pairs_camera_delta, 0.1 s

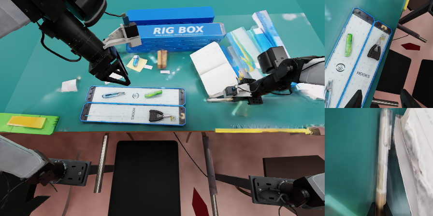R 311 -39 588, -32 29 90, -8 -96 27, 11. L -109 -89 395, 53 47 70, 32 66 -69, 50. Camera 551, -3 -38 -92

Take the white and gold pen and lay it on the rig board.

R: position x=+0 y=-2 z=-10 rotation rx=-0.7 ry=+0.2 rz=-0.7 grip=-11 | L: rotation rx=-0.1 ry=+0.0 rz=+0.1 grip=+1
